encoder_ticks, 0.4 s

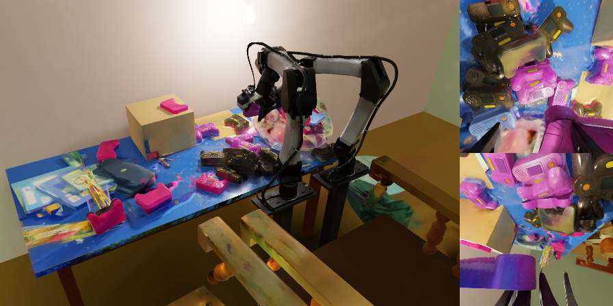R joints 20 77 68 -50 -31 117, 274 56 216, 24 64 -73, -96 6 -27, 7. L joints -16 85 85 -84 -18 -117, 272 114 213, 20 27 -94, 95 18 25, 67. Camera -777 828 864, 72 -42 -55, -50 -86 0
2275,2921,2819,1480,1697,3382,7,1860,3012,3017,1095,1847,719,67

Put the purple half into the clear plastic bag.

2273,2931,2827,1472,1694,3366,0,1937,3014,3099,1045,1848,827,68
